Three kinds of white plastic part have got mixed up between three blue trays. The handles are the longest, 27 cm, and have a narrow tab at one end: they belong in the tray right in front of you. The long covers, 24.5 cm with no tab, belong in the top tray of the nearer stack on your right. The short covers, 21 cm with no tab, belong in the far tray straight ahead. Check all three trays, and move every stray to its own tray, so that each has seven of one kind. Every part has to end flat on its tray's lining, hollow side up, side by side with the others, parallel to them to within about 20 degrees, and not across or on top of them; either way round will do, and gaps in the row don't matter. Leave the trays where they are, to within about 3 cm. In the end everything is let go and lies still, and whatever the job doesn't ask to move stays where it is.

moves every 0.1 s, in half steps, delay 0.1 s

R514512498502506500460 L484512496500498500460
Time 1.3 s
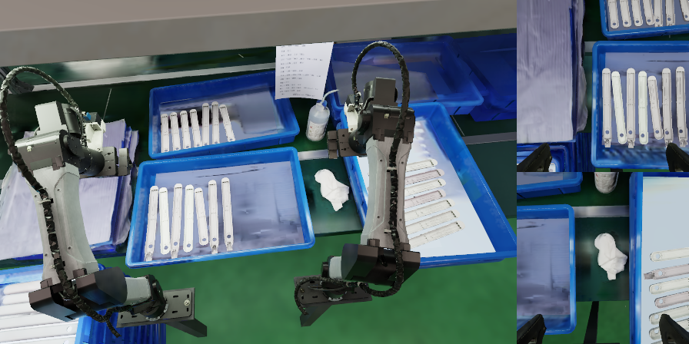C557 R555655369496589545600500508093 L406653355494588547599500512093

R531524496504512500460 L470526494500496500460
R552540490506522501460 L451540492502494500461
R562542489512530499480 L441540491506492501481
R555534495516528498490 L446528495510496503491
R559532499519534496500 L448526500512496503500
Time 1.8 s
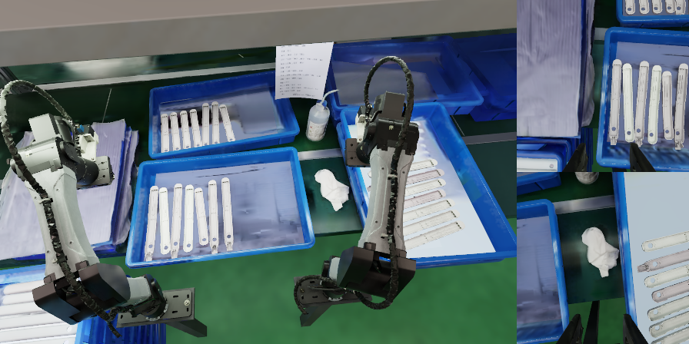C557 R563663366502589545600500495035 L398663353493591541598499519036

R564532504521542496500 L445528501514496504500
R570536502521548494500 L442532499512492503500
R570534502521552494500 L442530499511492505500
R570528504523552491500 L443528501513492506500
R570526504523554491500 L441530501513492506500
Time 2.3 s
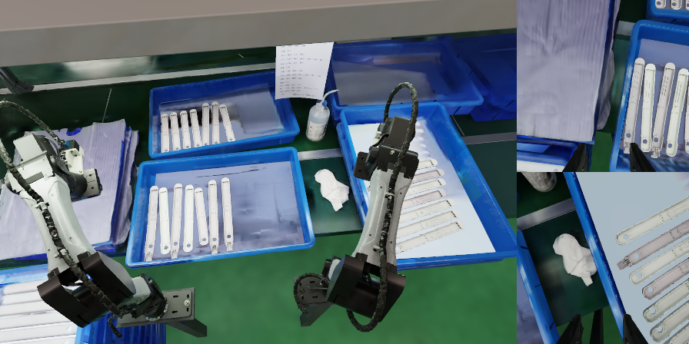C557 R574674364516586549595500470035 L387673350489591541596499528036

R572524503524556489500 L439530501511490505500
R572524503522556489500 L439528505511490505500
R574524501522558487500 L439532505509490505500
R575524499522558485500 L437540504508490503500
R577522497522558485500 L435544502508490503500
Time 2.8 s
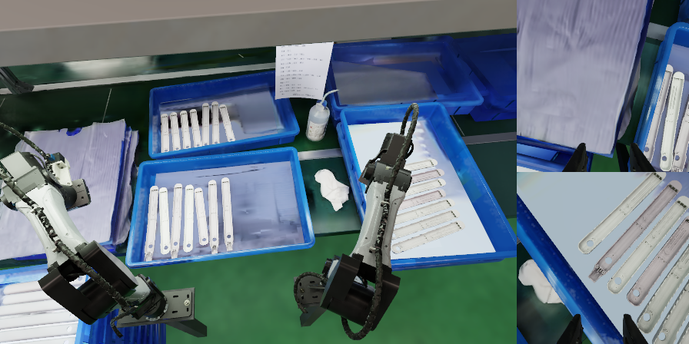C557 R585683363535581547581499442035 L375681347484590541592499538036

R579520495520558482500 L435542502508492503500
R581522496520558482500 L435540502508492503500
R581530496518558482500 L435540504507494505500
R582536492516556482500 L439538505507496505500
R580530492514552482500 L449532504507498505500
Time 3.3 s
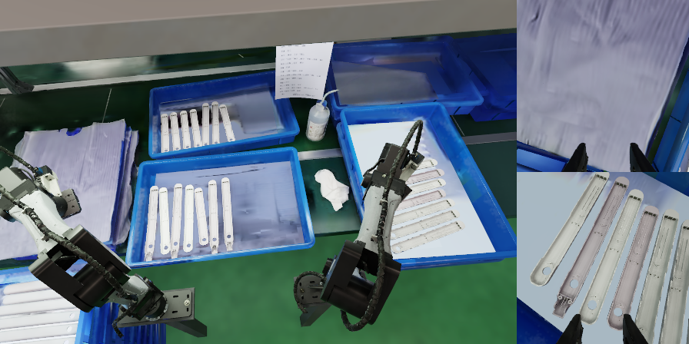C557 R598692361555575537558498419035 L363691345480590540588499547036

R571522493514544482500 L457522505508500503500
R563514496514536484500 L473510507508502503500
R551510494512528485500 L485502510508504503500
R543508495509524489500 L495498509506506503500
R535506494507518491500 L497498508506504501500
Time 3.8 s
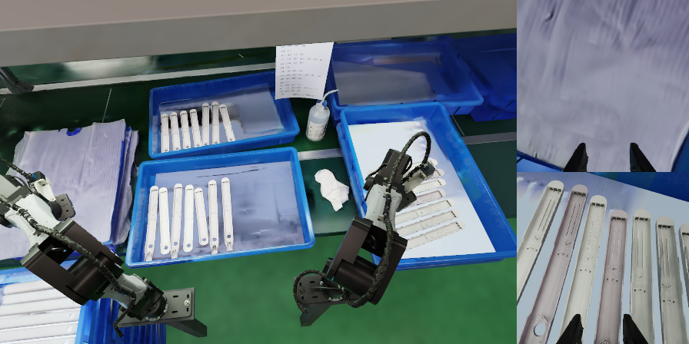C557 R608699360567569527539498408035 L357695345478589541587500549036

R529506495505516493500 L499500506504504500500
R525508493503514492500 L499500506
R523510493503514494500
R521508490503512494500
R519508490503512494500
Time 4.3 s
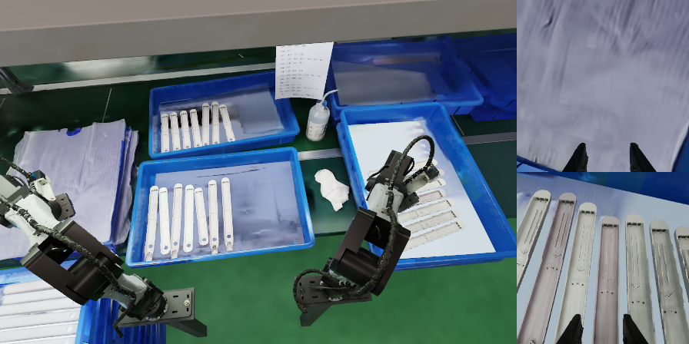C557 R612701360570567524533499406035 L357695345478588542588499547036

R517508492501510494500
R513506494500508496500
R511502493500508496500
R509500493500506496500
R509500493500506496500
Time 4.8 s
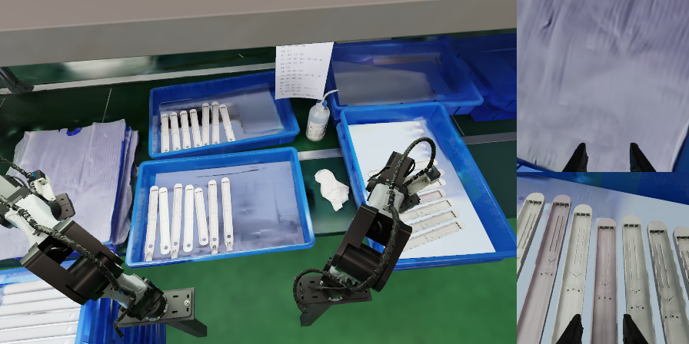C557 R613702360571566523531499405035 L357695346478588543588499547036

R507502491500506498500
R505502493
R503502494
hold
hold
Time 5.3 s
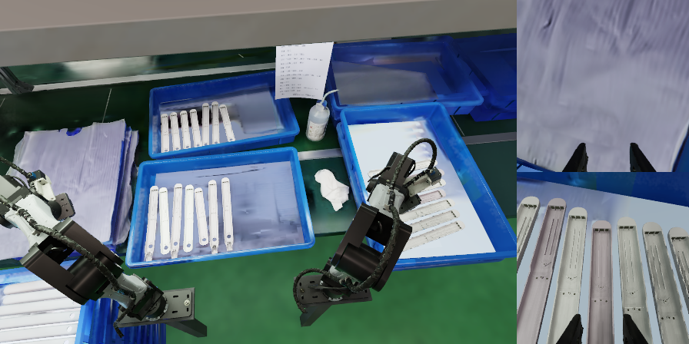C557 R614702359573565521529499404035 L357695346478588543588499547036

hold
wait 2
R500512502
R499524506
R500538504
R499540506
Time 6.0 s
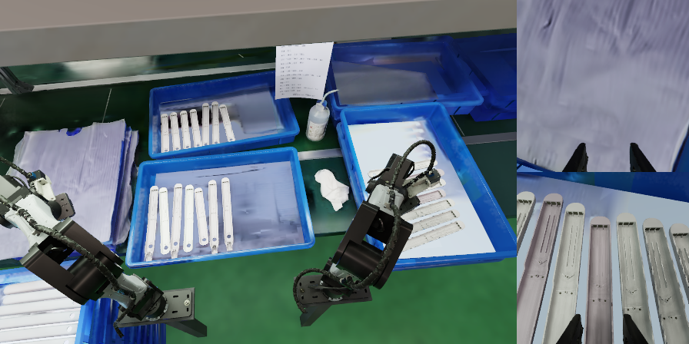C557 R614705359572566520528498404035 L357695346478588543588499547036

R499532508
R501524512
R499520508
R501506506
R499498506
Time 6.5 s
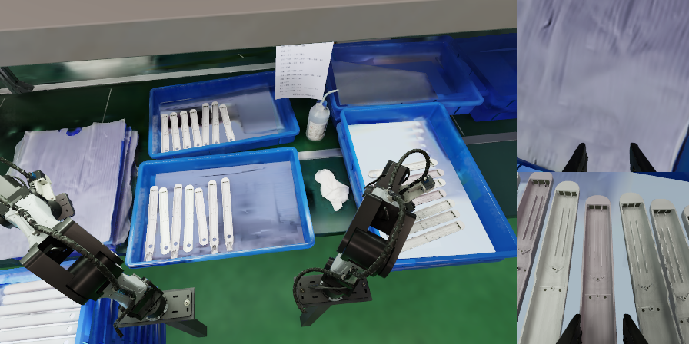C557 R614712358573566520528498404035 L357695346478588543588499547036

R497498506
R497500506
R497498506
R498500504500500500479
R498500504500500500479
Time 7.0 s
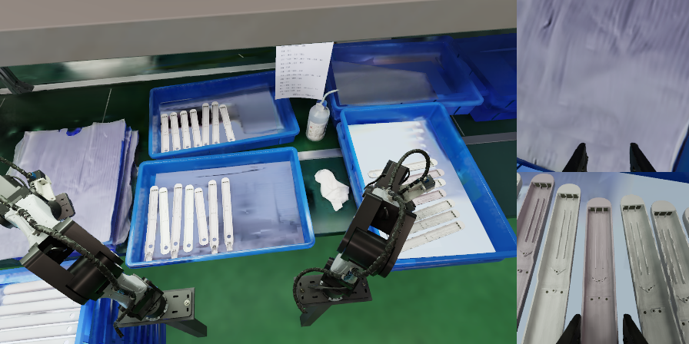C557 R615712359573565520528499404030 L357695346478588543588499547036

R498500502500500500488
R498500502500500500489
R498500502500500500489
R498480504
R500460504
R500434502
R502412502
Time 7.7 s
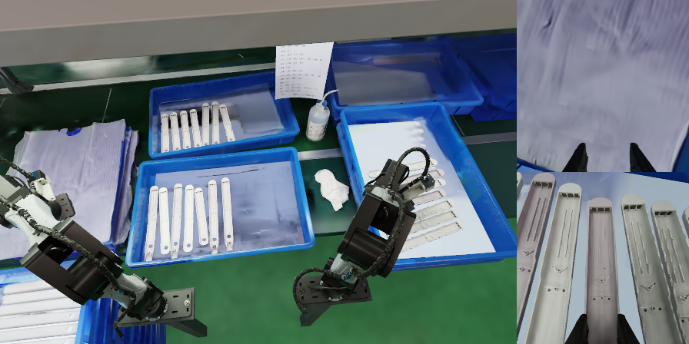C557 R614711359572566519527498404025 L357695346478588543588499547036

R502428500
R498458498
R497486492
R497490494
R500486498
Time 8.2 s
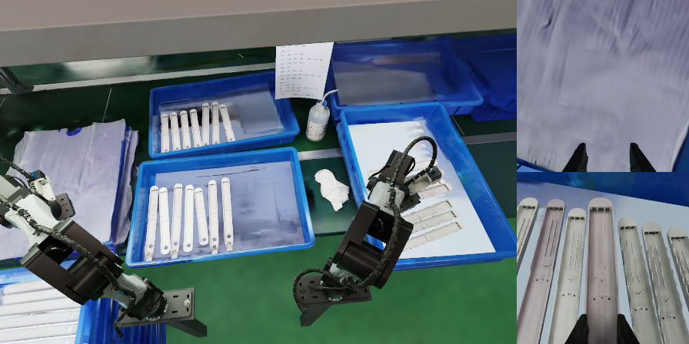C557 R614702359573566520527498404025 L357695346478588543588499547036

R502484502
R504482502
R503482504
R503486504
R502494502
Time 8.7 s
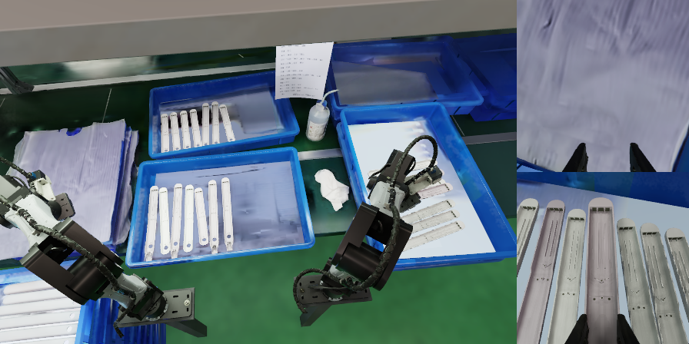C557 R614701359573566520527499404025 L357695346478588543588499547036

hold
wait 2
R492482503498496500490
R485462508498494500490
R461446519500490500490
R444440527500488500490
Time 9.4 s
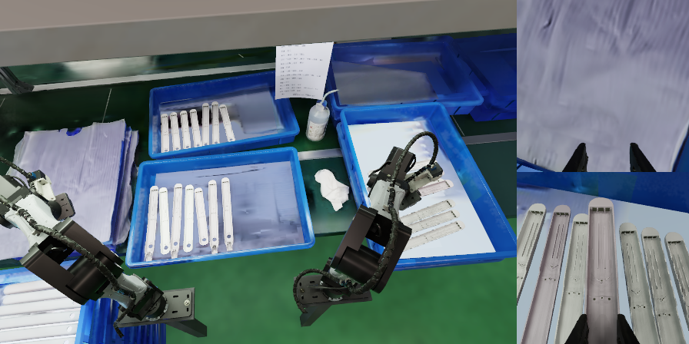C557 R613697361573565522529499404025 L357695346478588543588499547036

R428456528496486502490
R425472523494488501490
R425482519492490503490
R447490508494494501490
R446490510496494502490
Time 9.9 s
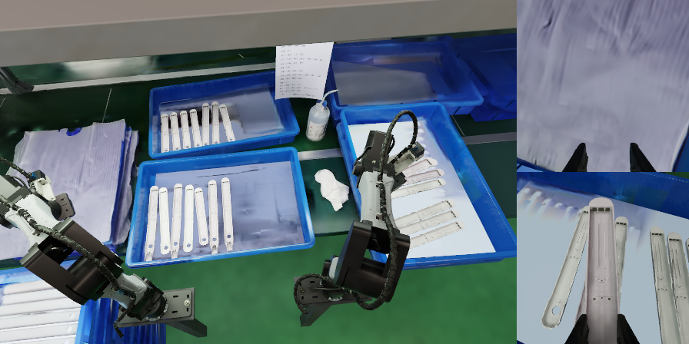C557 R598687370569564532542500409025 L357695346478588543588499547036

R440492513496492500490
R426488525496488500490
R445490520498492500490
R448500516496492500490
R442512517494490499490
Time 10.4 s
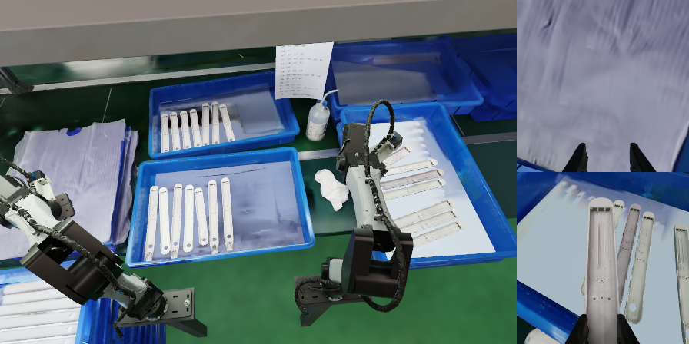C557 R585683375566564540551501414025 L357695346478588543588499547036

R426514525492484499490
R443510521494490499490
R447512520496490498490
R443516519496488498490
R428520526496482498490
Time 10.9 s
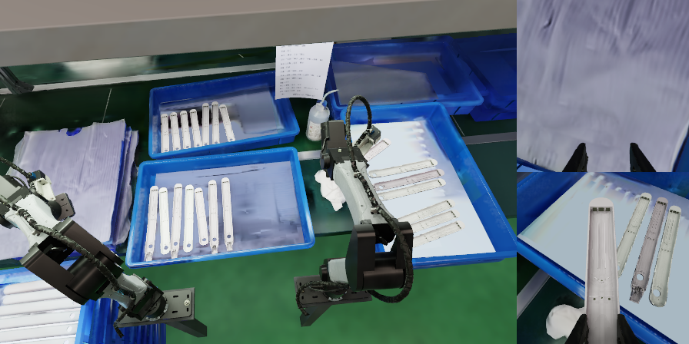C557 R571684380560565547561501421025 L357695346478588543588499547036

R445518522496486498490
R447518526496486498490
R442520529498486496490
R427522537500480498490
R442520529500484498490
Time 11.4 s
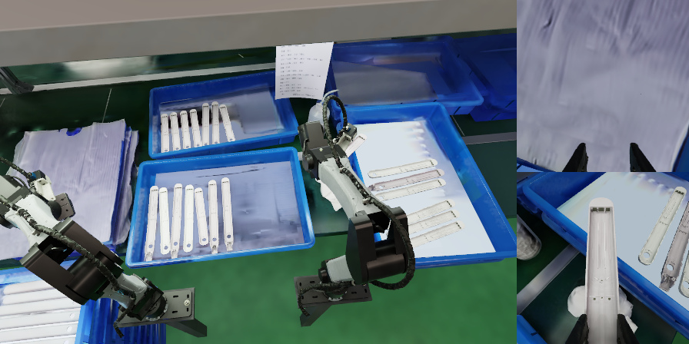C557 R557687385554566553571498430025 L357695346478588543588499547036

R444518531502484498490
R437518537502482498490
R422524543500476498490
R439522535500480498490
R439522537500480498490
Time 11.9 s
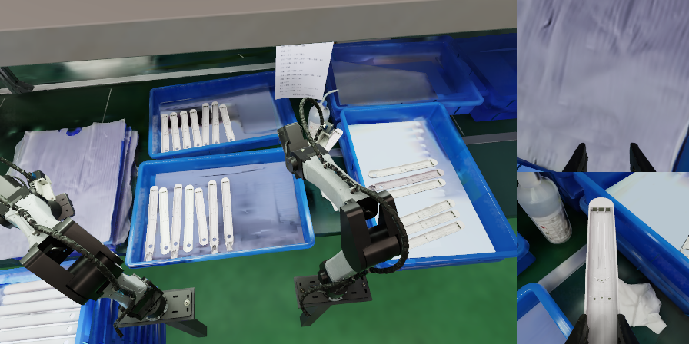C557 R544690391546565560580499440025 L357695346478588543588499547036

R435522540500478500490
R420526547498472500490
R433524538498476500490
R433522540498474500490
R428522546498474500490
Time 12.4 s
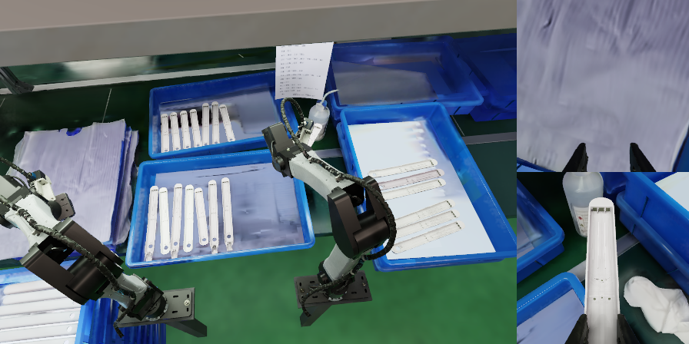C557 R532693397538564566587499451025 L357695346478588543588499547036

R417524554498470500490
R430524544498474502490
R432522544498474502490
R429518550498472500490
R418518559498468500490
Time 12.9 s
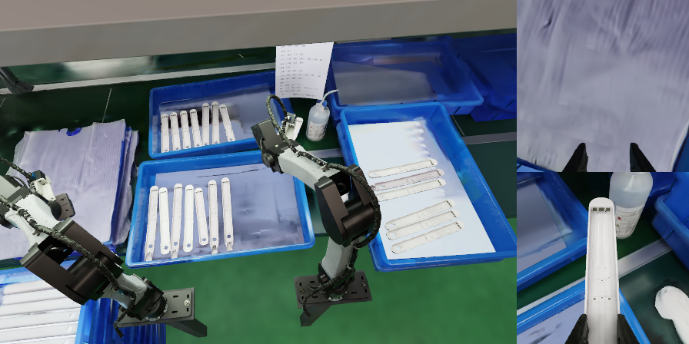C557 R520695405528564571593499464025 L357695346478588543588499547036

R432520546496472500490
R434522548496472500490
R431522554496472500490
R422522565496470500490
R436524549496474500490
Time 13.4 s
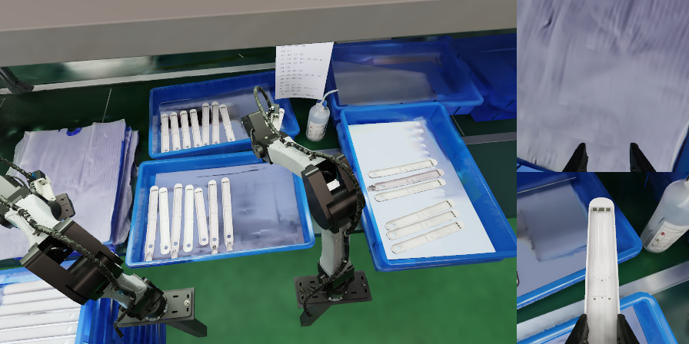C557 R508696416518564575598499478025 L357695346478588543588499547036

R438524549496472500490
R437524555496472500490
R427524568496470502490
R441528555496474500490
R447534552494474499490
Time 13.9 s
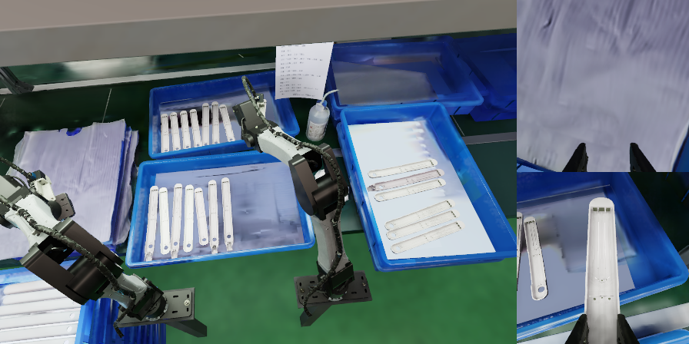C557 R496696428506564577600499492025 L357695346478588543588499547036

R449536558494474497490
R441536569494472499490
R455540553492478497490
R463550552490478497490
R463556556490478497490
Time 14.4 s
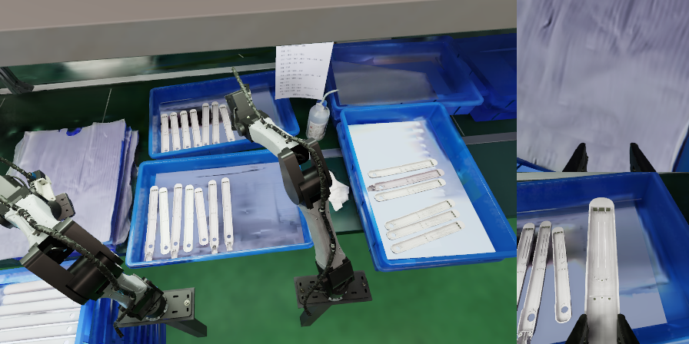C557 R486697440496563578600500505025 L357695346478588543588499547036

R458558565492478497490
R460574564490478497490
R463584558489478495490
R470596547489478495490
R478606536489480495490
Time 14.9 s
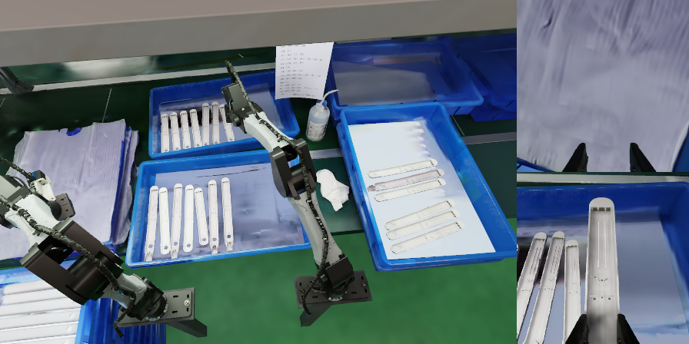C557 R477702454488562577599500515025 L357695346478588543588499547036

R488612519489482495490
R493604511490484497490
R495590507494486499490
R495568507498490502490
R495568505498492502490
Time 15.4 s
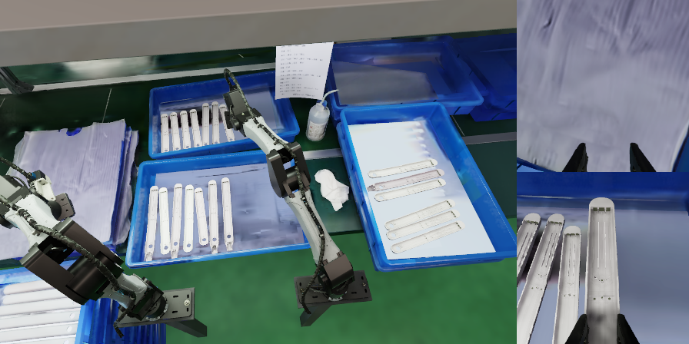C557 R475714457484565574598498522025 L357695346478588543588499547036

R498570504496494502490
R498574502496494500490
R500576500494494499490
R502574500494496499490
R500570500494496499490
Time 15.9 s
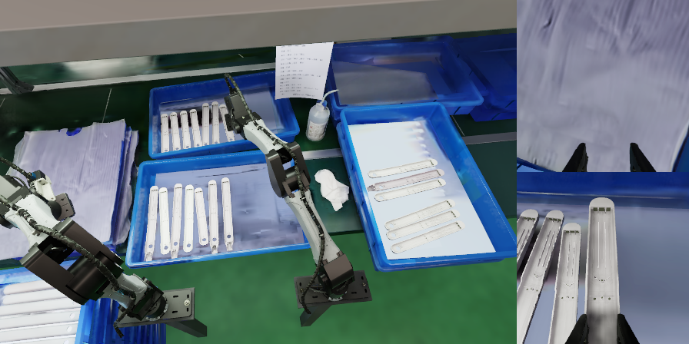C557 R475718458483564575597499523025 L357695346478588543588499547036

R502570500494496499490
R502568498494496499490
R502562498494496499490
R502558496494496499490
R502554498494496499490
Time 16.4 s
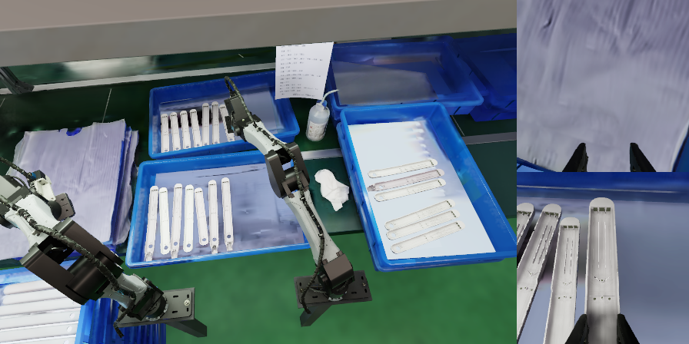C557 R475721458483564575597499523025 L357695346478588543588499547036

R502554496494496499490
R502552496494494499490
R502550496494496499490
R502534498
R500510500
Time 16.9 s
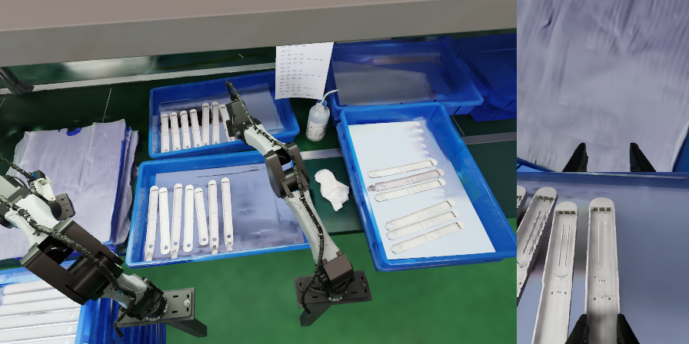C557 R475727457483566573597499524025 L357695346478588543588499547036

R498492502
R498490502
R500490502
R500490502
R500490502
R500490500
R500490500
R500490502
R500492500
R500492500502500500514
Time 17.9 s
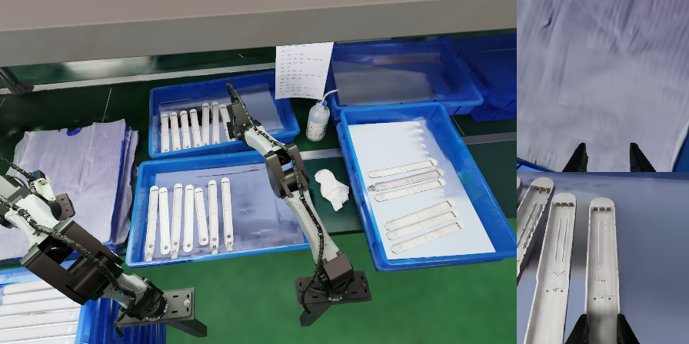C557 R475729457482567572597499525025 L357695346478588543588499547036

R500492500502500500510
R500490500500500500506
R498486502
R498486502
R498486502
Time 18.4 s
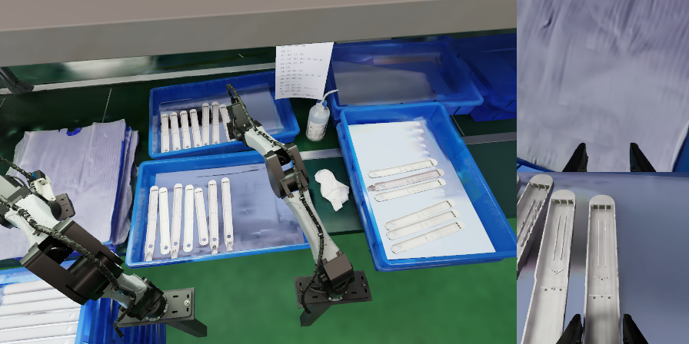C557 R475730457482567572597499525035 L357695346478588543588499547036

R498488502
R500480502 L480500498500498500500
R500472500 L460500495500494500500
R500464500 L432498494500488500500
R500456500 L416490496502486502500
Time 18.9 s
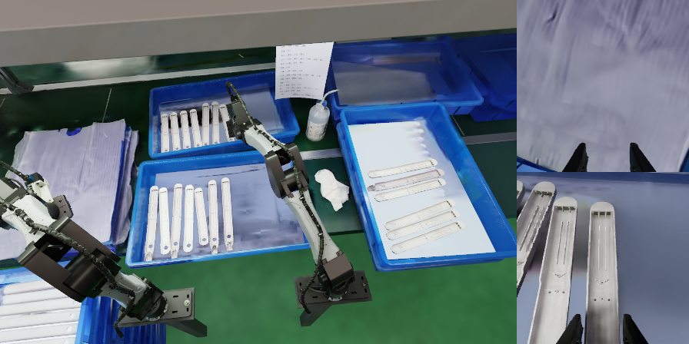C557 R475728457482567572597499525035 L354697344479589541587498550036

R500454500 L424484499503488504500
R498436498 L449486502503494504500
R497422494 L471486505
R487412478 L485486506
R478410463 L487486506
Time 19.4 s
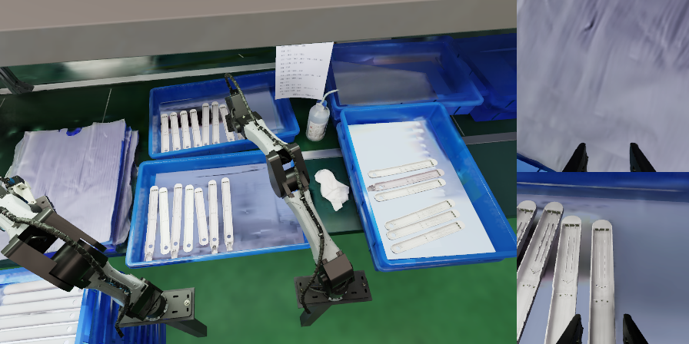C557 R475718458482567572597499525035 L343697343476589539583498555036

R475420455 L491486505
R463446437494502499500 L491486507
R459478423490502497500 L491486507
R470506432489504495500 L491486507
R472514432491506495500 L493488505
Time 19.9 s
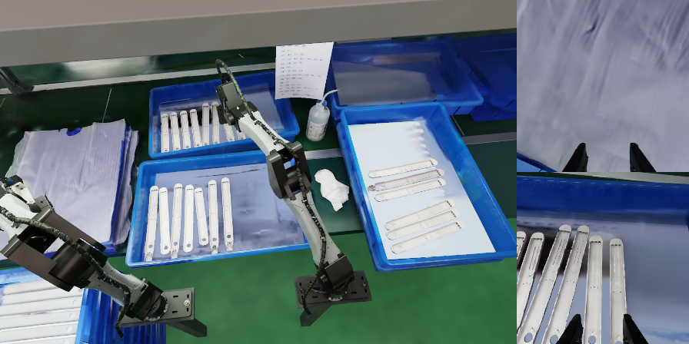C557 R469701449480565573596500527035 L343697343475588540583498555036

R472510432494508497500 L498494504
R469508424494508497500
R471496440500508500500
R467492442502508502500
R469496438502508502500
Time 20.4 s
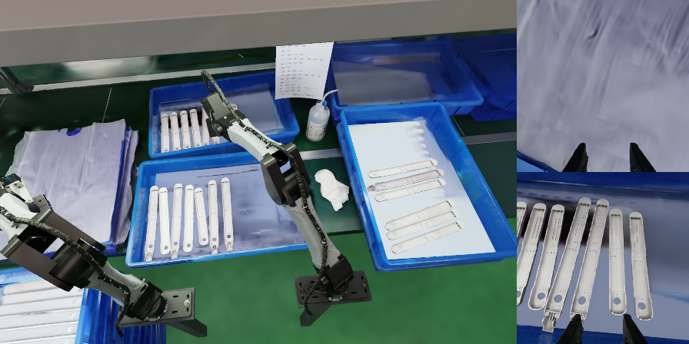C557 R462702435481570569596499527035 L342696344475588540584499555036

R468504430500510500500
R473504442500508500500
R469506440500508502500
R473510436500508500500
R472512428498510500500
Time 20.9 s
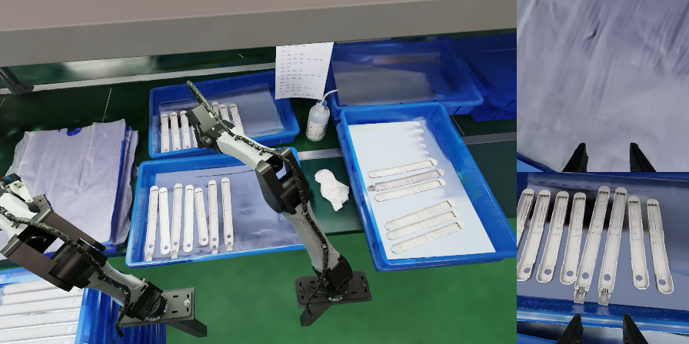C557 R454701422482571568596499527035 L342696344475588541584499555036

R475508441500508500500
R471512438500508500500
R478518433498510498500
R477522427498510498500
R481520437498510498500
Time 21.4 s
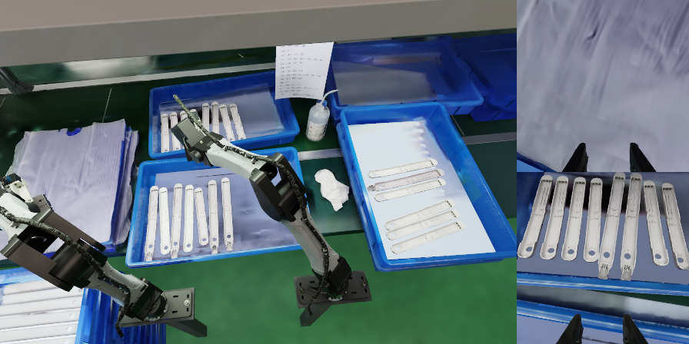C557 R447702409482571568597500526035 L342696344475588541584499555036

R480524435498508496500
R482526435497510496500
R481534427497510494500
R485532438497510494500
R484538436497510494500
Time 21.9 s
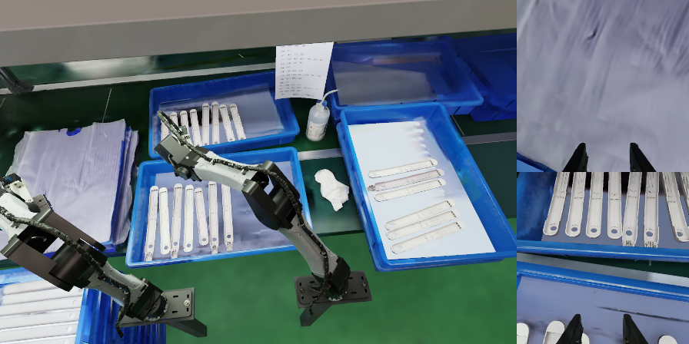C557 R438704396481572567597501526035 L342696344475588541584499555036

R486544436497510494500
R482550429497510492500
R487550440497508490500
R483556438495508489500
R483562438495510489500
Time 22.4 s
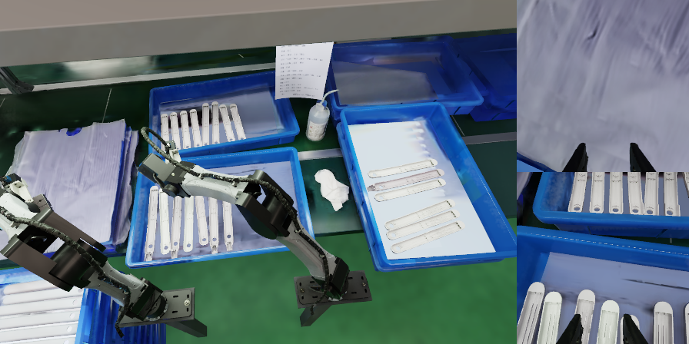C557 R431705382480572566597503526035 L342696344475588541584499555036

R476568433495510487500
R483568442497510488500
R483570440498508486500
R489568442498510486500
R487564444499510488500
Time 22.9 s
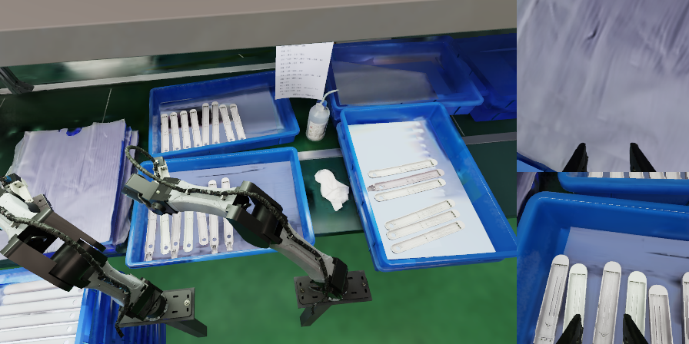C557 R424709370480574565597504525035 L342696344475588541584499555036

R488564446500508486500
R501558462500508486500
R505556472502508486500
R509554479502508486500
R506554481502508486500
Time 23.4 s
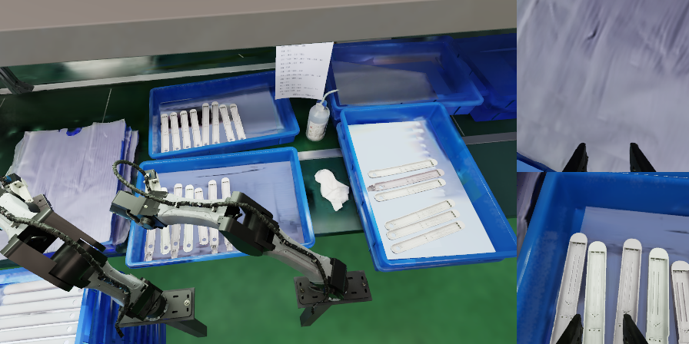C557 R419711361481575564597504524035 L342696344475588541584499555036

R505556476502506486500
R507556479502506486500
R508554481502506484500
R508552485504506486500
R510552485504506484500
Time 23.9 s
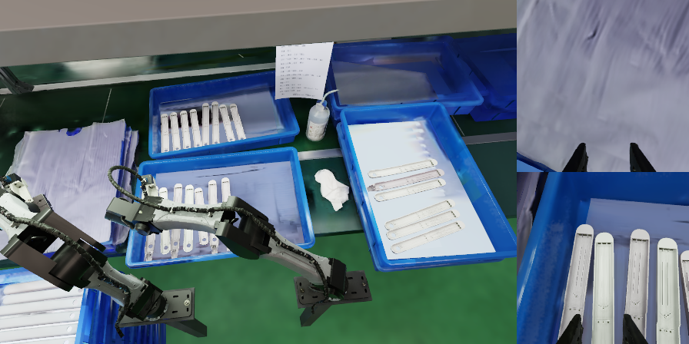C557 R417713358481575564597505523035 L342696344475588541584499555036

R514554486504504484500
R513552490502504484500
R517552494502504484500
R516550498504504486500
R516550498504504486500
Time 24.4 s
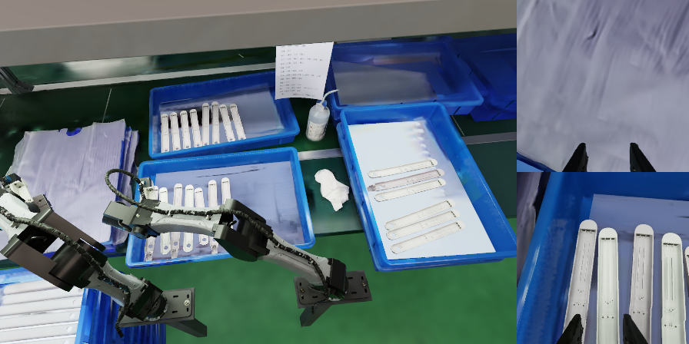C557 R416714356482575564597505522035 L342696344475588541584499555036

R516550498504504486500
R516550498504504486500
R516546498502504486500
R515534496501502490500
R510516497501502494500
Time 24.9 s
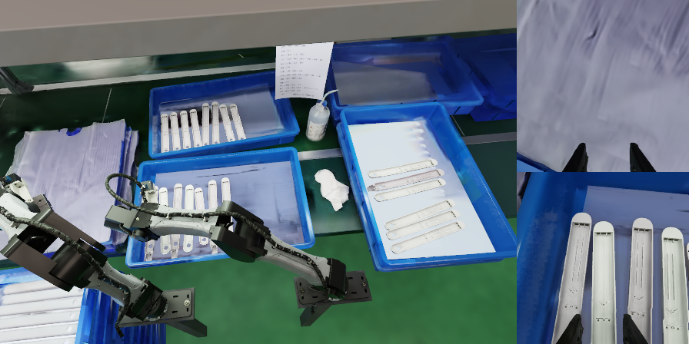C557 R417719356486575565598500521035 L342696344475588541584499555036

R506500499
R500494502
R500494502
R500494500
R498494500
R498494500
R498494500
R498494502
R498494502
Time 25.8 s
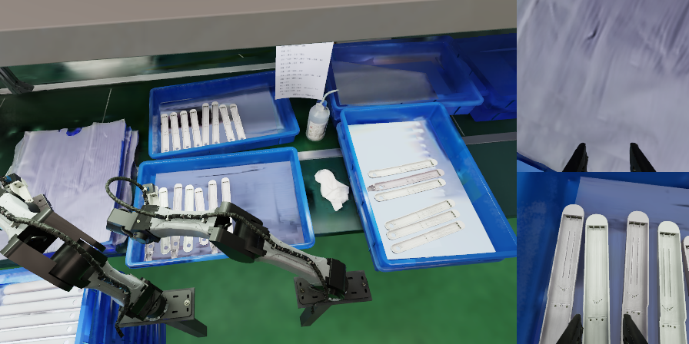C557 R418721356488575565598498520035 L342696344475588541584499555036

R498494500
R494506501
R492518501
R492528501
R492534501
R496542502
R500546500
R504548498
R504548498
